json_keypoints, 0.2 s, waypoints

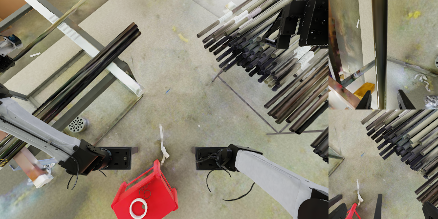R 276 -271 302, 46 1 -89, 0 -100 -1, 95. L 404 690 28, 34 43 -84, -52 -66 -55, 35. Camera 65 -10 539, 23 1 -97, 0 -100 -1
{"right": {"points": [220.5, -271.9, 407.8, 276.0, -213.5, 302.0, 276.3, -328.1, 301.0]}, "left": {"points": [363.4, 638.9, 128.7, 390.1, 671.8, 13.1, 418.6, 708.1, 43.2]}}

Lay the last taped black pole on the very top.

{"right": {"points": [220.5, -271.8, 407.8, 276.0, -213.2, 302.1, 276.5, -327.8, 301.0]}, "left": {"points": [365.2, 639.4, 128.5, 391.1, 673.1, 12.8, 419.9, 710.0, 43.6]}}
